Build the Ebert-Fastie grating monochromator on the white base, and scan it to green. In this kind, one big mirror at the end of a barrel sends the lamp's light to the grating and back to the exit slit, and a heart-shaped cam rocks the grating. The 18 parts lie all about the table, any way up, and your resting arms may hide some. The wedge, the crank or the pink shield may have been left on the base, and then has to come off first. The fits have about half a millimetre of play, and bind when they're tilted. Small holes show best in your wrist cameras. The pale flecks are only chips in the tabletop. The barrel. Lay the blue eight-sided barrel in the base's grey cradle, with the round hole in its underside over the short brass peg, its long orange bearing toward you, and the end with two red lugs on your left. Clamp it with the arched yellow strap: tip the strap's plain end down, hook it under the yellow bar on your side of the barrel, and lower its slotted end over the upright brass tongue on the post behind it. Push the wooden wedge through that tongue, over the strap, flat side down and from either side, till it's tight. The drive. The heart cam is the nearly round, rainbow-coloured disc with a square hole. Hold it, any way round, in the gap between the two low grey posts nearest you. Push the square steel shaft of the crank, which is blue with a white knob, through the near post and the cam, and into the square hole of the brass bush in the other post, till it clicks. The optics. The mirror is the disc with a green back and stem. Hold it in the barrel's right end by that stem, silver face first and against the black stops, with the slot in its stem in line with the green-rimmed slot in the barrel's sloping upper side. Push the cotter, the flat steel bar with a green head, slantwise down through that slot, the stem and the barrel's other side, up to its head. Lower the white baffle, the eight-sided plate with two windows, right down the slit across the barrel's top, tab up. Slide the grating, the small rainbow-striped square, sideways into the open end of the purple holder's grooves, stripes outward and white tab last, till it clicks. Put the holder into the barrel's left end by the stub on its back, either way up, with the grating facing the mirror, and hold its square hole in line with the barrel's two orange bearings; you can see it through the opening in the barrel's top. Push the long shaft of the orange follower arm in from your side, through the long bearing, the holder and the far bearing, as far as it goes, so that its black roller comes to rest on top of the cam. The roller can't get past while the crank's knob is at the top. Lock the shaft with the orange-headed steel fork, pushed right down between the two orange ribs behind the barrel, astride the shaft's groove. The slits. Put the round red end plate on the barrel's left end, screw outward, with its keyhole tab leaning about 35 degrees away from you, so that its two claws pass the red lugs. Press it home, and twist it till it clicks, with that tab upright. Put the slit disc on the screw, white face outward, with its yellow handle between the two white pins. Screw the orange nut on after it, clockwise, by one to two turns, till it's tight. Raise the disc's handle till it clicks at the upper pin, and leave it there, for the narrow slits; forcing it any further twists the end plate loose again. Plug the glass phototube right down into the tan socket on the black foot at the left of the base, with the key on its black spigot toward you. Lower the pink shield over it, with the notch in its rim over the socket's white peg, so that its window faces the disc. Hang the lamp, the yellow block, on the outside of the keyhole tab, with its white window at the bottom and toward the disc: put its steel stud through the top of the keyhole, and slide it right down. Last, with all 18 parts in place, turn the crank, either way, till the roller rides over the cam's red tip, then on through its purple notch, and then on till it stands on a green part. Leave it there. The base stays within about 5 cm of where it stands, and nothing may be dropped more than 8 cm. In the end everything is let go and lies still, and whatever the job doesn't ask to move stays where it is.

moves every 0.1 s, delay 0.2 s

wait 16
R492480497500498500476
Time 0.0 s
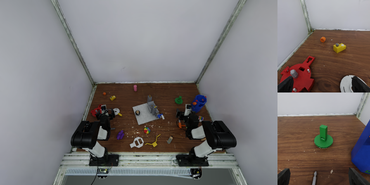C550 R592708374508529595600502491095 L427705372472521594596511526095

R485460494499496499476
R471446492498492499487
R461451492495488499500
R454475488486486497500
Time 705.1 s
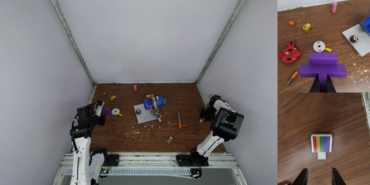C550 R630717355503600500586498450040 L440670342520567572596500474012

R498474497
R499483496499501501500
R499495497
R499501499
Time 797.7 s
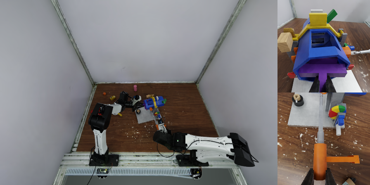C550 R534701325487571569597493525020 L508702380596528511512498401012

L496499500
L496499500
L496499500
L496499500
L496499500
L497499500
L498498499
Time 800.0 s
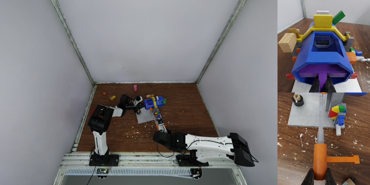C550 R534701325487571569597493525020 L511702380593527524525499403012

L510505505500500498490
L510506505
L512505506
L513502506501501498490
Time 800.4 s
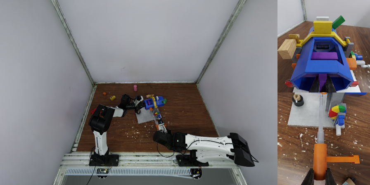C550 R534701325487571569597493525020 L513701380594524525526500403012

L512501506
L509502505
L507502504
L506502504
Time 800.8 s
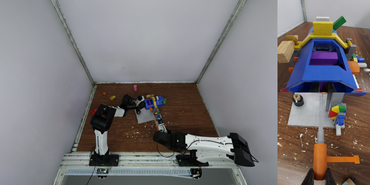C550 R534701325487571569597493525020 L515701381594523525526499403012

L506503504
L505503504
L505503504
L505503504
L505503504
L505503504
L504503502
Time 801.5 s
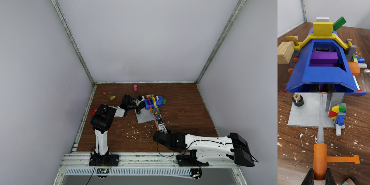C550 R534701325487571569597493525020 L515701381594523525526500403012

L503501501
hold
hold
hold
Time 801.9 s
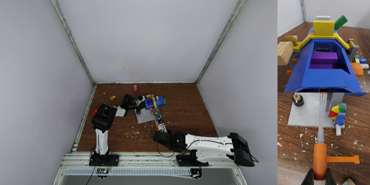C550 R534701325487571569597493525020 L516702382594522525526500403012

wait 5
R500500502501501500490
R500500504
R499500506
R499501508502501499490
R499501506
R499501504
R499500503
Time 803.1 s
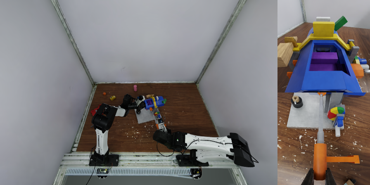C550 R534701326488571570597494523020 L516702382594522525525500403012

R500500502
R500501502
R500501502
R500501502
R501501502
R501501502
R501500502
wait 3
R500500505
R499500508
R497500510
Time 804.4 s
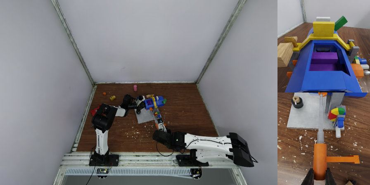C550 R534701327488570570597493524020 L516702382594522525525500403012

R496499509
R495498506
R495498506
R495498507
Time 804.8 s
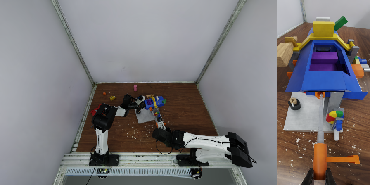C550 R534702330489570571597491523020 L516702382594522525525500403012

R495498506
R495498503
R495498501
R495498500
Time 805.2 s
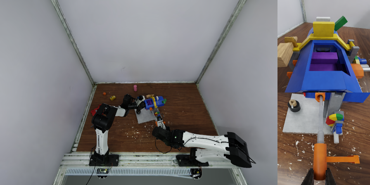C550 R534702332490569572597491523020 L516702382594522525525500403012

R496498500
R496498500
R496498500
R496497500
R496498500
R496498499
R496498499
R496498499
R496498499
R496498499
R495498503
R494498507
R494498510
R494498511
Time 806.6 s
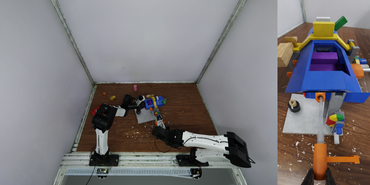C550 R533702333490569571597491523020 L516702382594522525525500403012

R494498511
R494498511
R494498513
R495499512
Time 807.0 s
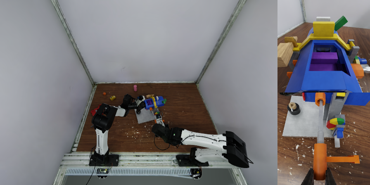C550 R532702335489570571597492523020 L516702382594522525525500403012

R496499509
R496499508
R496499508
R496499508
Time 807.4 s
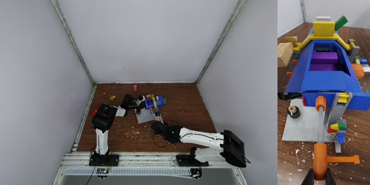C550 R531702339489570571597492523020 L516702382594522525526500403012

R497498506
R498498503
R498499501
R498499501
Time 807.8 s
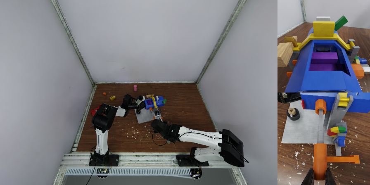C550 R531702341489570571597492523020 L516702382594522525526500403012

R498499501
R498499501
R498499501
R498499501
R498499501
R498499500
R498499500
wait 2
R498499503
R497499507499500500490
R496498510
R496499511
R496499511
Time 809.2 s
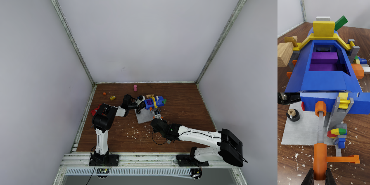C550 R530701343489570570597492523020 L516702382594522525526500403012

R496500511
R497500511
R497500510
R498500507
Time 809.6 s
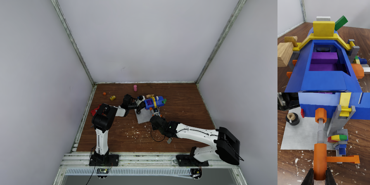C550 R529701346489571570597492523020 L516702382594522525526500403012

R498500507
R498500507
R498500508
R498500505
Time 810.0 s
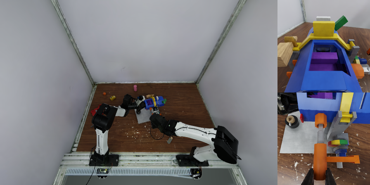C550 R528701349489571570597492523020 L516702382594522525526500403012

R499500502
hold
hold
R499500504
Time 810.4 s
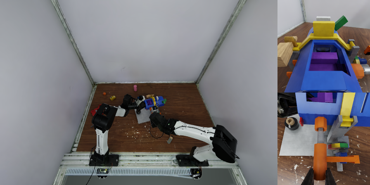C550 R528701351489571570597492523020 L516702382594522525526500403012

R498500508
R497500511
R497500512
R498500508
R498500507
R498500508
